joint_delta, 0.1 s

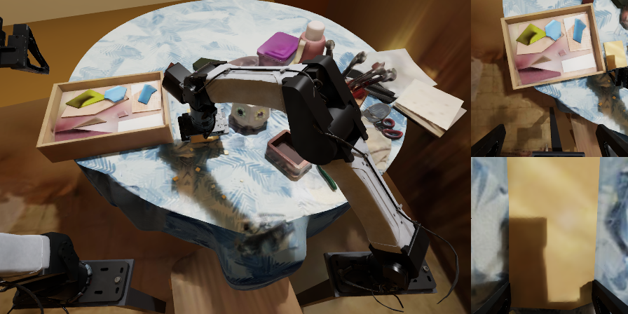R joints 48 141 117 -52 11 36, 377 70 17, 30 7 -95, 20 -98 -1, 81. L joints 14 77 98 -84 7 11, 276 356 308, 45 -1 -89, 2 -100 2, 95. Camera -84 8 558, 57 -4 -82, -4 -100 2

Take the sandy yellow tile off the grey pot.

R503504495519518514459
